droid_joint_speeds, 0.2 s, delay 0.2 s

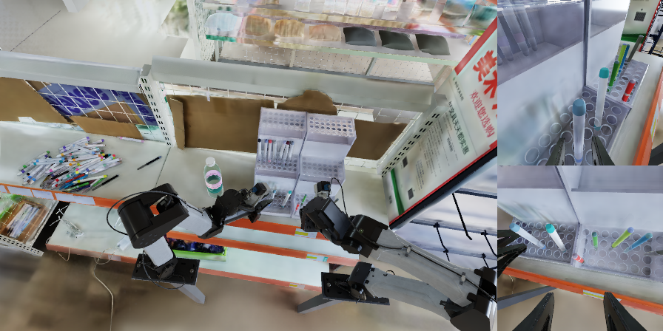R joints 58 54 42 -44 23 47, 185 -135 147, 61 23 -76, 14 -97 -19, 48. L joints -50 94 22 55 4 2, 246 -6 94, 55 -78 -29, -82 -58 -1, 26. Camera -157 44 926, 54 3 -84, 9 -100 2

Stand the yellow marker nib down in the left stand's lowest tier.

[0.00, 0.00, 0.00, 0.00, 0.00, 0.00, 0.47, -0.03, -1.04, 0.26, -1.45, -0.17, 0.16, 0.72]
